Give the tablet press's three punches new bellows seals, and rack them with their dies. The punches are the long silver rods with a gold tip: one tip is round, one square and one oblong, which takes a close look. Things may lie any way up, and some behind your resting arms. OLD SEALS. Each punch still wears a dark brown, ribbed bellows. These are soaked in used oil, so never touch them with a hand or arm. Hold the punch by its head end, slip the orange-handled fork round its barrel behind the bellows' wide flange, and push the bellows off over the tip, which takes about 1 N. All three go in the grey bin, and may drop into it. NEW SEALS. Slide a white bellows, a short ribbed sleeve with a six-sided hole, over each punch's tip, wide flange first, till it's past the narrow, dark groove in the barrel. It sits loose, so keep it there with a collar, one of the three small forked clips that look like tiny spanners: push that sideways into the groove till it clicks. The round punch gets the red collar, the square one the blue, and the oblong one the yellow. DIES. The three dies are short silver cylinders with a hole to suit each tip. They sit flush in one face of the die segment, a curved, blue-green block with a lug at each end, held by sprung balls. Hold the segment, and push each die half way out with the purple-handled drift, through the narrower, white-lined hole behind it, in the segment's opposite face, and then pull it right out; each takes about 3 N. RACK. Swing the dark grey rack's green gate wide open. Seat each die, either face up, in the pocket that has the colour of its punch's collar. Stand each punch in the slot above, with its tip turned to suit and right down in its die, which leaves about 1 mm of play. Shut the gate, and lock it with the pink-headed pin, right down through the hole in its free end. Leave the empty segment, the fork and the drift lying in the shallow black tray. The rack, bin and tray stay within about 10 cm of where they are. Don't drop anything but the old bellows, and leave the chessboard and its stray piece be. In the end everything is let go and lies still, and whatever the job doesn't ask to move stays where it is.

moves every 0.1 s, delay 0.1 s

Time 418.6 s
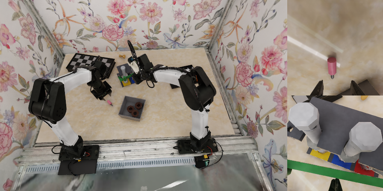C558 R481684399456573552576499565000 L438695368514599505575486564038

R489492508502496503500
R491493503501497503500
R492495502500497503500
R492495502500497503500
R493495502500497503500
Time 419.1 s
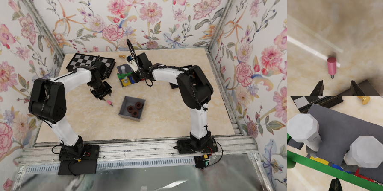C558 R479683402454572552574499567000 L438695368514599505575486564038

R494497501
R497500501
R498501500
hold
hold
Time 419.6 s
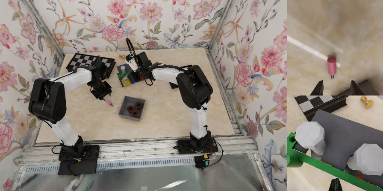C558 R477682402451571551572501569000 L438695368514599505575486564038

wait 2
L502511498497501502500
L503522496493501503500
L503530494490502503500
L503533493489501503500
L503525495492501503500
L504518497494501502500
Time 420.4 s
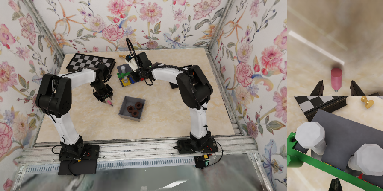C558 R477682402451571550572501569000 L438704367511599495575495565038

L504510498497501501500
L503505498
L503503497499501500462
L503503497499501500462
L503503497499501500484
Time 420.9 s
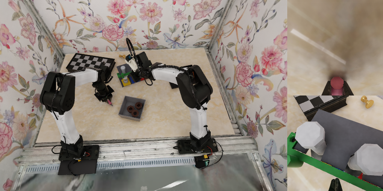C558 R477682402451571550572501569000 L438707367510599493576497565016

L503503497499501500485
L502503497499501500485
L501503497499501501485
L501502497
L500502498
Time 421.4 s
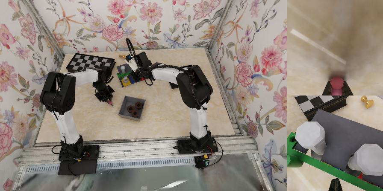C558 R477682402451571550572501569000 L438707367510599493576497565015

L500489498503500499490
L499476499507500497490
L499465499511500496490
L499455501515500495490
L500464502512500496490
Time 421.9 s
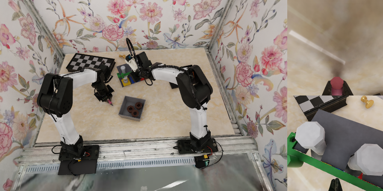C558 R477682402451571550572501569000 L439704367511599495576494564015

L499479500507500497490
L498493498
L498496497
L498496497
L497496497
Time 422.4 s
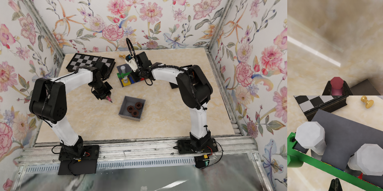C558 R477682402451571550572501569000 L439696367515599505576486563015

L498495498
L499494500
L500495501
L500498501
hold
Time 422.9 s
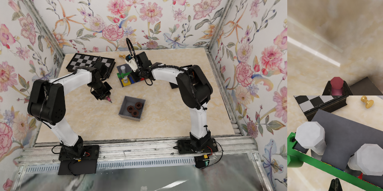C558 R477682402451571550572501569000 L439695367515599506576485563015

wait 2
L511486514513510490490
L522472529526519479490
L524453536539527473490
L523440541547530472490
L522434539553534476490
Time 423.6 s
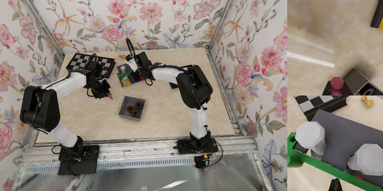C558 R477682402451571550572501569000 L442688371533592523579460546015

L523432537557536480490
L523431535560538485490
L522428534563538488490
L522423532568539493490
L522420529573540496490
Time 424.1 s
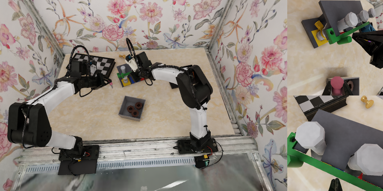C558 R477682402451571550572501569000 L447669381564558550574435480015

L522430526575540499490
L521444525576541502490
L518480528566537504490
L515502532559534504490
L512514530546527502490
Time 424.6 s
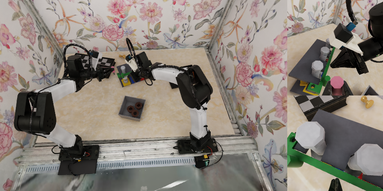C558 R477682402451571550572501569000 L452656391585524546552470420015

L509518527535520501490
L505513516523513500490
L503509511515508499490
L501500506511505499490
L500496506510504499490
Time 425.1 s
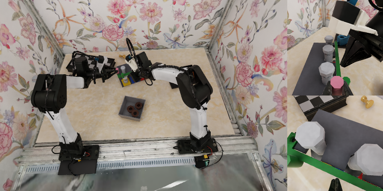C558 R477682402451571550572501569000 L455668399594515531532496405015

L499493506509503499490
L499493507508502499490
L499495507507501499490
L499495507506501499490
L499497505505501500490
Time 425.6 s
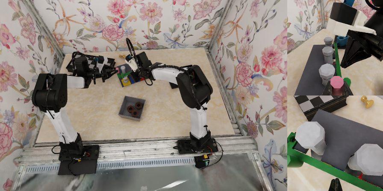C558 R477682402451571550572501569000 L455668400594513530530501405015

L499497503503501500490
L500498501
hold
hold
hold
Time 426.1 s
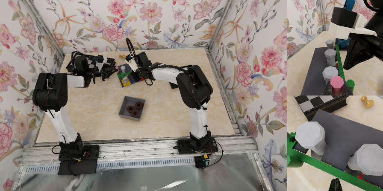C558 R477682402451571550572501569000 L455667401595512529529505404015

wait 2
L500505500
L500508500498500500490
L500510501
L500510500497500500490
L500510500
L501510499497500500490
L501513500496500500490
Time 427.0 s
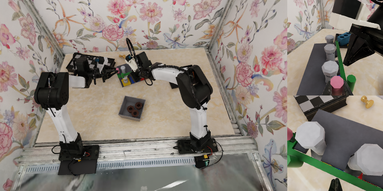C558 R477682402451571550572501569000 L455671401595513529529502404015

L501515499495500500490
L501511499497500500490
L501505499
L501502499
L501502499
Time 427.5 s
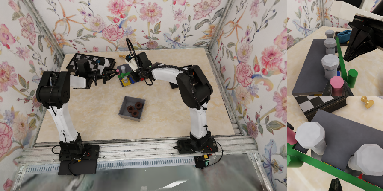C558 R477682402451571550572501569000 L455674401595514529529499404015

L501502499
L501502499
L501502499
L501502499
L501502499
L500502499
L500502499
L500502499
L500502499
R509492489501500500514 L500502499499500500515
R518485477501500500510 L500502499499500500515
R525479467502501501540 L500502499499500500513
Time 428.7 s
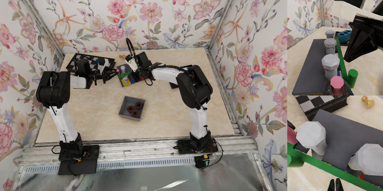C558 R477682402450571550572501569002 L455674402595513529529499404016

R530472462503501501540
R523478473502501501540 L489498497499497500500
R515492483500501499524 L479495495499494500500
R510506490498501498513 L471489493500492500500
R510514489496500496500 L465477494504491500500
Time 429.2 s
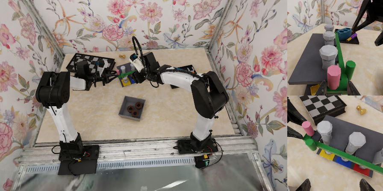C558 R483672394447565555572500569068 L452678399594515530532494405029

R510514489495500496500 L460462492509489501500
R509513489496500496500 L456456488511488501500
R508511490496500497500 L460454475511488501500
R507507492497500497500 L466455464512488502500
R504500495 L478461461512491502540
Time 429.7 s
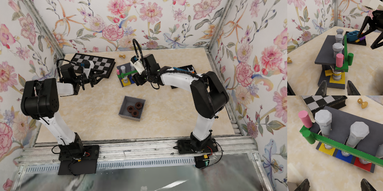C558 R485676392449568553572501569070 L436667393588513546546500411029

R502496498 L485466464511493502540
R501496500 L492478480508496502522
L495487491505498501500
L498493499503499501500
L498495500
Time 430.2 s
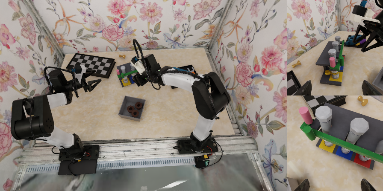C558 R486675391450569552572500569070 L432658382584510553552509415069

L498495500
L498495500
L498495500
L498495499
L499495499
L500497500
hold
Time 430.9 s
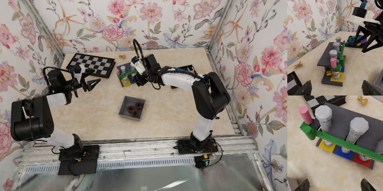C558 R486675391450569552572500569070 L432657382584509553553510416069

hold
hold
hold
hold
hold
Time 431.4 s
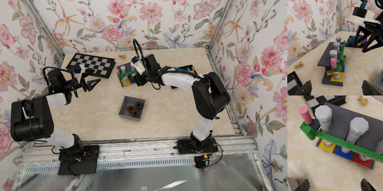C558 R486675391450569552572500569070 L431657382584509554553510416069

hold
hold
hold
hold
hold
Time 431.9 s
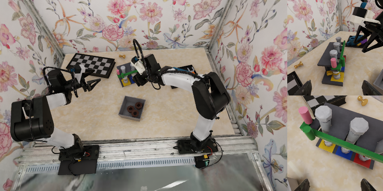C558 R486675391450569552572500569070 L431657382584509554553510416069

hold
hold
hold
hold
hold
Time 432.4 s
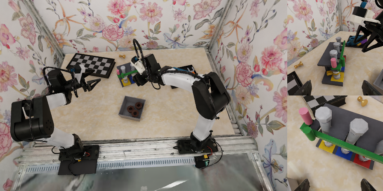C558 R486675391450569552572500569070 L431657382584509554553510416069

done
